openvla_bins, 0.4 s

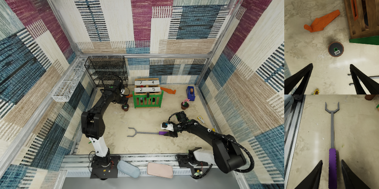R 179 293 845, -67 44 59, 7 -76 65, 46. L -179 65 916, 5 37 93, 97 21 -14, 90. Camera 897, -2 -64 -77

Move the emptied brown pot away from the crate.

128 128 128 128 128 128 127 130 134 137 126 129 128 251
